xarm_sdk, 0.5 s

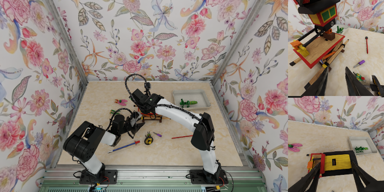R 391 8 212, 78 -21 -59, -8 -97 25, 70. L 303 71 88, 53 -79 -31, -83 -55 0, 40. Camera -137 60 876, 64 -1 -77, 0 -100 1
right.set_servo_cartesian([391.3, 8.2, 212.2, 157.2, -50.6, 13.4])
right.set_gripper_position(650)
left.set_servo_cartesian([303.4, 70.6, 88.4, 179.7, -72.2, -56.0])
left.set_gripper_position(368)

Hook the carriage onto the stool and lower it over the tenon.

right.set_servo_cartesian([392.2, 6.5, 207.5, 161.1, -51.4, 10.7])
right.set_gripper_position(544)
left.set_gripper_position(374)
